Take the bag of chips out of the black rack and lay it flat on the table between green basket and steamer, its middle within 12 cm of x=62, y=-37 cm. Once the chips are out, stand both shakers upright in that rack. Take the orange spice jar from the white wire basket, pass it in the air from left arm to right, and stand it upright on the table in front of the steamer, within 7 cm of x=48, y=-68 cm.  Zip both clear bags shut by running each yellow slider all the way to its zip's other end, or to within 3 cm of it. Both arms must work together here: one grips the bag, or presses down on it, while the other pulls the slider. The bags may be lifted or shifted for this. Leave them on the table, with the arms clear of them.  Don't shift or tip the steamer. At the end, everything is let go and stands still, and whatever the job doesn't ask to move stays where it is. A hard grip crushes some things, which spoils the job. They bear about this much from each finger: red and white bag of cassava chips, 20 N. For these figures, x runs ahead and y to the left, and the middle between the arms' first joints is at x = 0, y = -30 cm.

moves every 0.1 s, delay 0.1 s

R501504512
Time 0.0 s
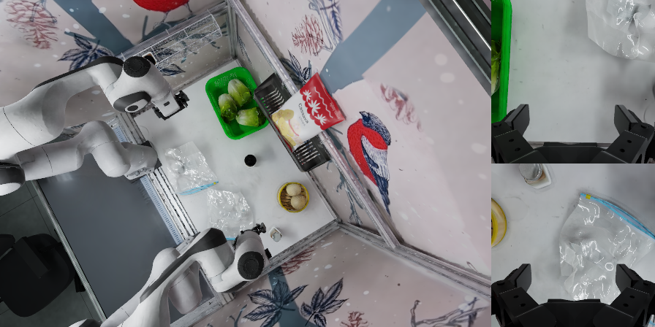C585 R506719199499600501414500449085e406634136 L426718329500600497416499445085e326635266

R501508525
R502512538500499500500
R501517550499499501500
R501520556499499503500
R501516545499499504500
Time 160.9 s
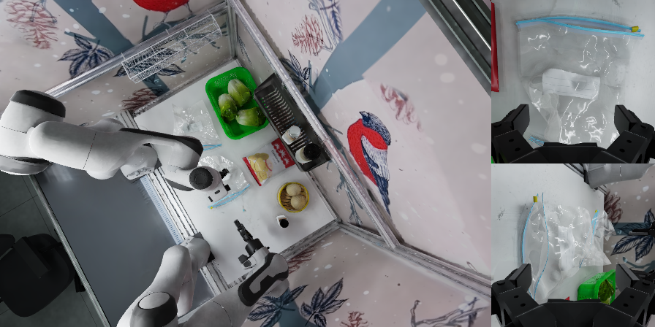C585 R493746203444545570478411539084e449628155 L468739253500600500417500444085e363627281

L503499499
hold
hold
hold
hold
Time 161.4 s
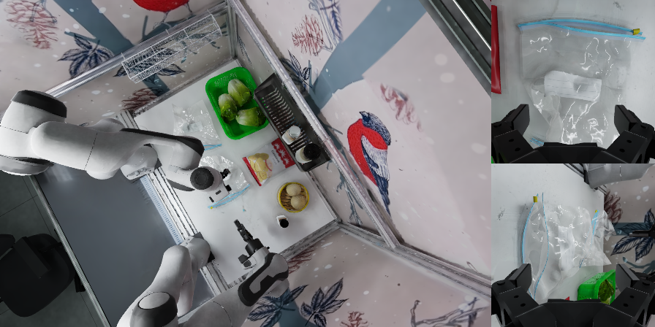C585 R493746203444545570478411539084e449628155 L469739253500600500417500444085e364627281

hold
hold
hold
hold
hold
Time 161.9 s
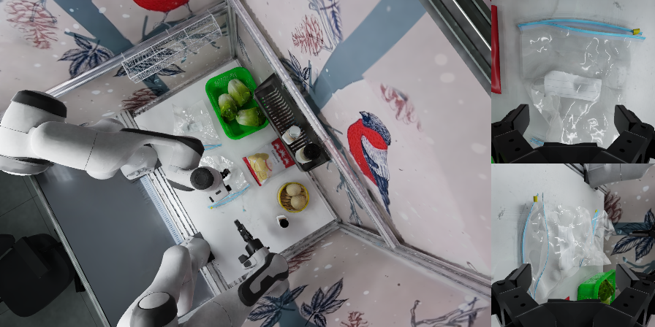C585 R493746203444545570478411539084e449628155 L469739253500600500417500444085e364627281

hold
hold
hold
hold
hold
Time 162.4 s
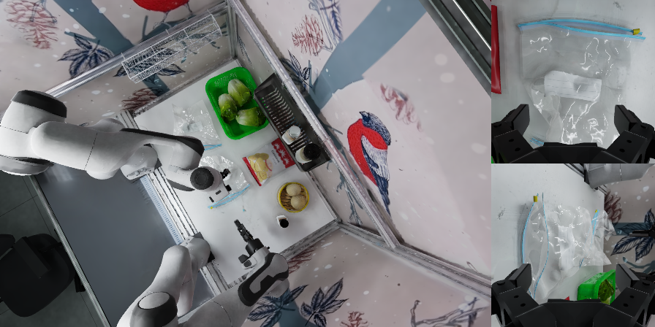C585 R493746203444545570478411539084e449628155 L469739253500600500417500444085e364627281

done
